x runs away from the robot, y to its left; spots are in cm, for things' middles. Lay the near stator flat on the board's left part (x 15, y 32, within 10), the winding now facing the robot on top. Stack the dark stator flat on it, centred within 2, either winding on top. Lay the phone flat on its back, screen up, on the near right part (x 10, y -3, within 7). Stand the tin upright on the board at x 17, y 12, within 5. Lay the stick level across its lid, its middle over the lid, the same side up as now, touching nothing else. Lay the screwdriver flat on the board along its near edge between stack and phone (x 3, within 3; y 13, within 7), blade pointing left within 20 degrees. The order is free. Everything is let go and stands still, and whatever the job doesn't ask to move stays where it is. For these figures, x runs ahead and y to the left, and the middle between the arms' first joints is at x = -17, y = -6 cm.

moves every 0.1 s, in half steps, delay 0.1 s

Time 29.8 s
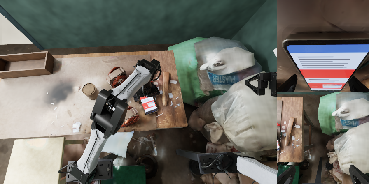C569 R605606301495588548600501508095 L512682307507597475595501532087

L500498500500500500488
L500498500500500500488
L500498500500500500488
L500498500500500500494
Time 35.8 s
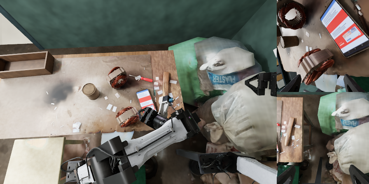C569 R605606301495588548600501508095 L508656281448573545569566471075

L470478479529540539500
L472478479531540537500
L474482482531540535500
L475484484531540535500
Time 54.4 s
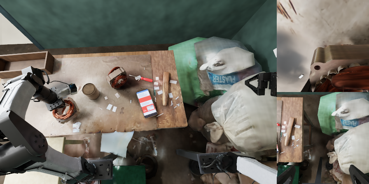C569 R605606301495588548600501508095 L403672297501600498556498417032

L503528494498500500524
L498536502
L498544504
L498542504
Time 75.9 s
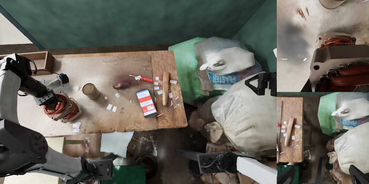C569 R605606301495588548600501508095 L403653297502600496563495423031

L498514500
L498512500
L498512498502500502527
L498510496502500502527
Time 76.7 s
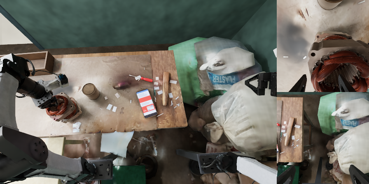C569 R605606301495588548600501508095 L405651295502600498563497423057

L489516513502500504500
L489490511505500507500
L491452505513500513500
L494424503518500518500
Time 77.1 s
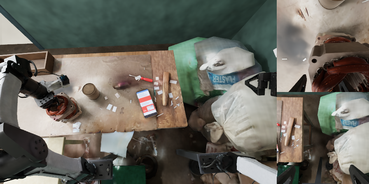C569 R605606301495588548600501508095 L404653297502600498563497423057

L499400508522498518500
L507386511522496518500
L532406521514492503512
L558434523501486488512
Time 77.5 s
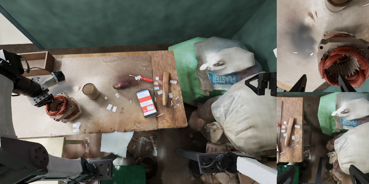C569 R605606301495588548600501508095 L404640299495599509563510423062

L578468527494484479516
L586500530488482473510
L584532528488484477514
L578542529491486483509
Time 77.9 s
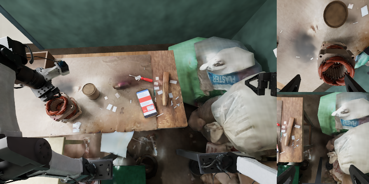C569 R605606301495588548600501508095 L415637305503600507567503426082

L571546533497488490510
L565554536499490494506
L557556541502492496506
L546552542504492498500
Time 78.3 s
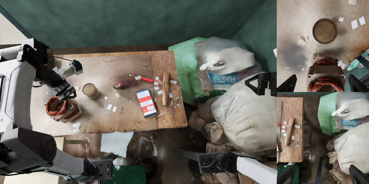C569 R605606301495588548600501508095 L426644307507600503569497427093

L537544539504492498500
L523528532504494500500
L520524528504494500500
L520522522
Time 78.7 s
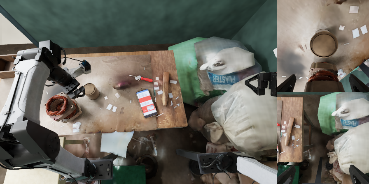C569 R605606301495588548600501508095 L429649311507600504570498428094

L522524518
L520524518
L518522518
L517520516
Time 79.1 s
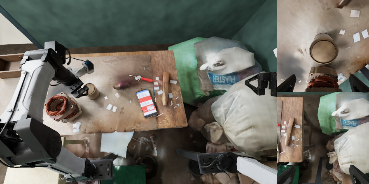C569 R605606301495588548600501508095 L432652313507600505570498429094

L517520516
L517520514
L513516511
L509512509
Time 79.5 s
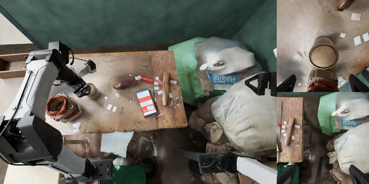C569 R605606301495588548600501508095 L434654314507600505570498429094

L505510509
L505508507
L505508507
L505508507
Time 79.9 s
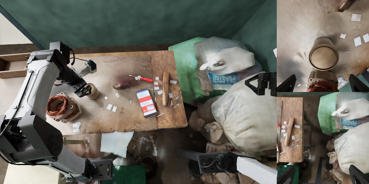C569 R605606301495588548600501508095 L434654314507600505570499429094

L506508505
L504504504
hold
hold
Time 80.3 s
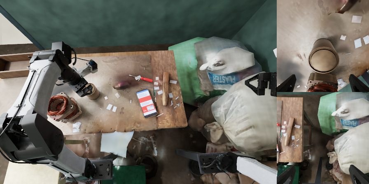C569 R605606301495588548600501508095 L435655315507600505571498430094

hold
L500512500
L504524500
L506544501
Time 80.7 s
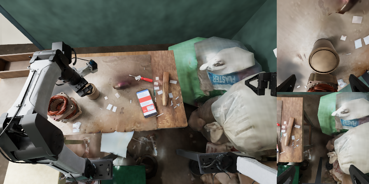C569 R605606301495588548600501508095 L435656315507600505571498430094

L508554505
L505542509
L503536512
L501530512
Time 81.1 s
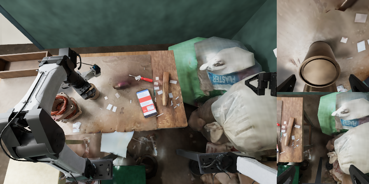C569 R605606301495588548600501508095 L436664314508600503571497430094

L499530510
L499528506
L499524508
L499520506
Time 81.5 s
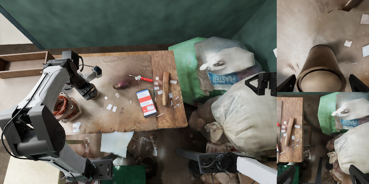C569 R605606301495588548600501508095 L436669315507600504571498430094

L499518506
L500518504
L500516502
L500516502
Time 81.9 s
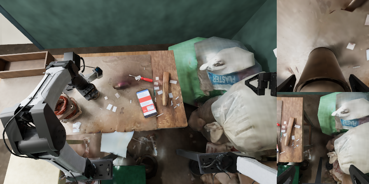C569 R605606301495588548600501508095 L437672316507600505571498430094

L500512502
L500508502
L500504500
hold
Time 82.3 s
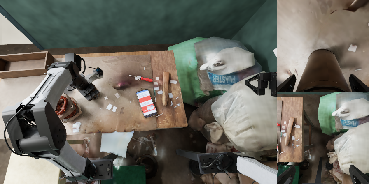C569 R605606301495588548600501508095 L437673316507600505571499430094

hold
hold
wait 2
L498500500500502500491
L498500500500502500491
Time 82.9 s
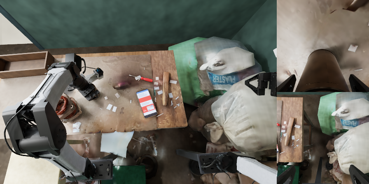C569 R605606301495588548600501508095 L437673316507600505571498430090

L500500500500502500482
L500500500500500500482
L500500500500500500482
L500500500500502500482
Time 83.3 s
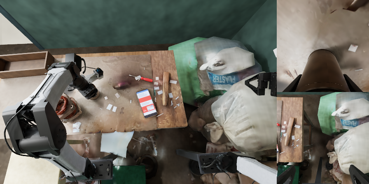C569 R605606301495588548600501508095 L437673316507600505571499430070

L500500500500500500482
L500500500500500500491
L500500500500500500491
L502484498500500500491
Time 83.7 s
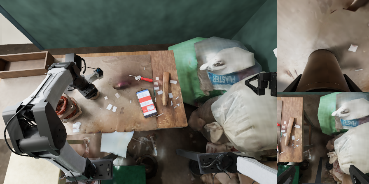C569 R605606301495588548600501508095 L437673316507600505571499430070

L506468497
L519444494
L531420493
L553416491
L567418494508498499490
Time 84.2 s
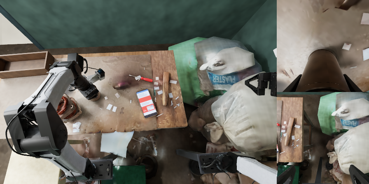C569 R605606301495588548600501508095 L441671313507600500570495428070

L575426491512496499490
L577432487512494499490
L578442483512492499490
L576450481510490499490
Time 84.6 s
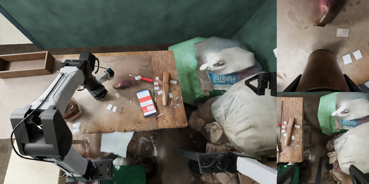C569 R605606301495588548600501508095 L454667311507600501568496426070

L576456481510490499490
L576454485512490499490
L578454485512490499490
L577452487514490497490
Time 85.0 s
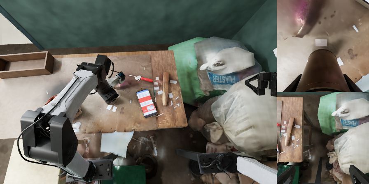C569 R605606301495588548600501508095 L467667306505600498567495426070

L551454495514490497490
L540466498514488495490
L532476503514488495490
L534482505516490495490
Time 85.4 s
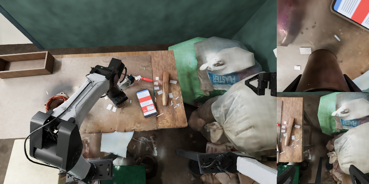C569 R605606301495588548600501508095 L475669303504600498569496427070

L529486509516494495490
L523486514516494495490
L510486519516494495490
L506484523514494495490
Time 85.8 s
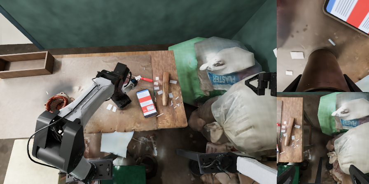C569 R605606301495588548600501508095 L478672301504600499569496427070

L506486521514494495490
L506488521512494495490
L508492519512496495490
L506496519512496495490
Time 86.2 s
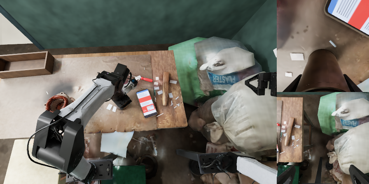C569 R605606301495588548600501508095 L479673302504600500569497428070

L506496519512496495490
L504496518510496497490
L504496518510496497490
L505496516510496497490
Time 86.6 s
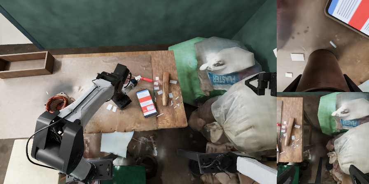C569 R605606301495588548600501508095 L479673302505600501569497428070

L505496516508496497490
L505496516508496497490
L503496514508496497490
L503494510506496499490
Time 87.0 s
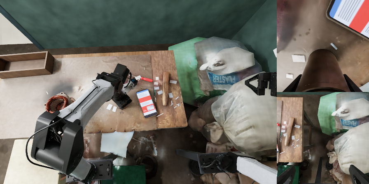C569 R605606301495588548600501508095 L479673303506600504570499429070

L502494504
L500494502
L500494502
L500494502
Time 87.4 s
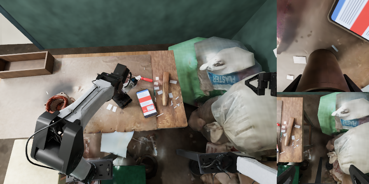C569 R605606301495588548600501508095 L479673304506600505571499429070

L500494502
L500494502
L500494502
L500494502
L500494502
L500494502
R488510505502494500500 L500494502500502500525
R475520512502490502500 L500494502500502500525
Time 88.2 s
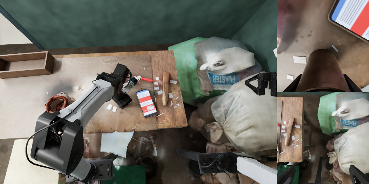C569 R605606301495588548600501508095 L479673304506600505571499430077

R456534520504482502492 L500496500500502500517
R439540527508476503492
R431540532510472505490
R430536536514472505494
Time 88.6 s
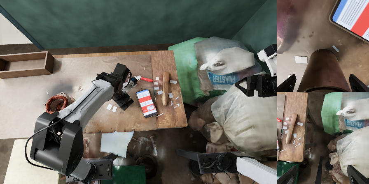C569 R597615303489589545598503518085 L479672304506600506571500430094

R432534542515472507492 L498482496
R430536542515470507494 L498464496
R428534542515470507491 L497438494
R426536543514470505494 L495420489
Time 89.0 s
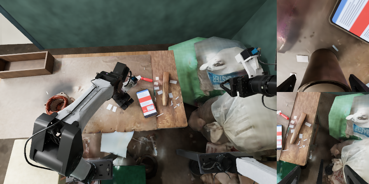C569 R587622308481587546595504532074 L480668305506600507571500430094

R426540543514468505492 L490414481496500500500
R426546543511468507495 L484416474494498501500
R426546543511468507492 L467426463494490501500
R424544543511468507494 L454434458498482500500
